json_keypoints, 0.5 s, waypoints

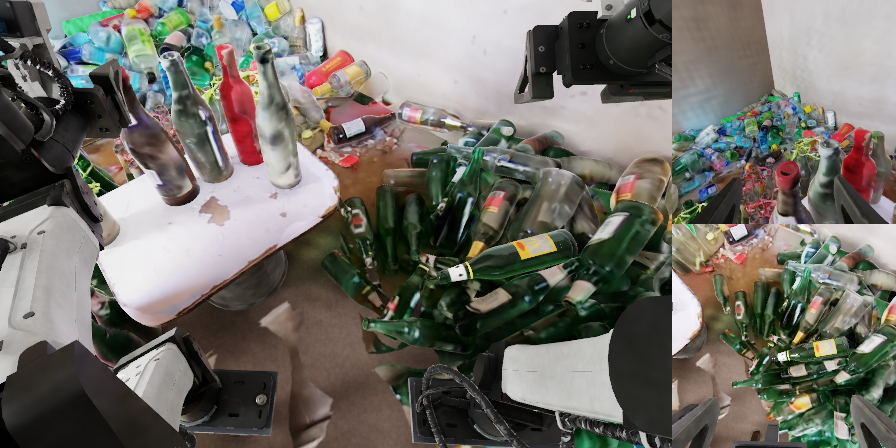R 276 -239 590, 49 1 -87, 3 -100 0, 94. L 314 328 589, 99 12 4, 12 -99 -12, 66. Camera -83 -1 832, 58 3 -81, 4 -100 -1
{"right": {"points": [217.3, -240.4, 694.6, 274.3, -181.9, 589.8, 277.9, -295.8, 590.1]}, "left": {"points": [195.2, 313.9, 584.1, 319.5, 285.9, 583.9, 309.0, 370.2, 594.0]}}

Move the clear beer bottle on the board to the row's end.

{"right": {"points": [217.2, -240.3, 694.6, 274.3, -181.7, 589.9, 277.9, -295.7, 590.2]}, "left": {"points": [231.9, 164.2, 561.9, 341.7, 105.9, 534.5, 353.5, 190.2, 534.7]}}
